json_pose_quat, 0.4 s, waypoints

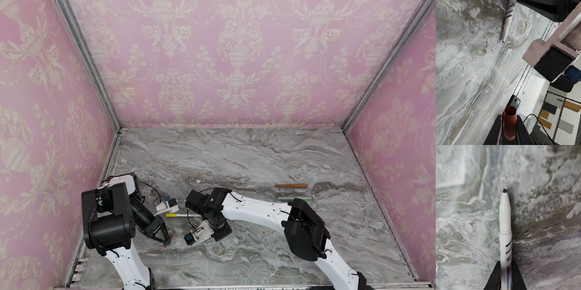R 211 94 13, 0 0 -100, 87 49 0, 10. L 164 262 71, -48 -65 -59, -35 -47 81, 13. Camera -93 111 891, 63 -3 -78, -2 -100 2
{"right": {"position": [0.211, 0.094, 0.013], "rotation": [0.003, 0.505, 0.863, -0.001], "gripper": 0.010}, "left": {"position": [0.164, 0.262, 0.071], "rotation": [0.432, 0.846, -0.277, -0.143], "gripper": 0.013}}

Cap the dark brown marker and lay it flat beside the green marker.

{"right": {"position": [0.214, 0.095, 0.056], "rotation": [0.005, 0.502, 0.865, 0.009], "gripper": 0.000}, "left": {"position": [0.164, 0.248, 0.071], "rotation": [0.433, 0.846, -0.276, -0.143], "gripper": 0.006}}
